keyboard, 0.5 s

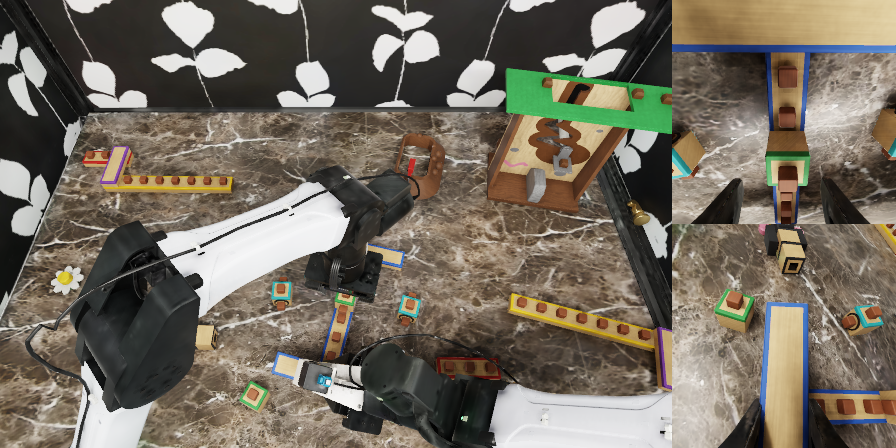R -16 655 145, -70 63 33, 27 -20 94, 31. L 7 644 276, -1 100 -1, 97 0 -26, 56. Camera 712, -1 85 53, 100 1 0

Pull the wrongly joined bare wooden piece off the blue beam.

R> x31 L> f15
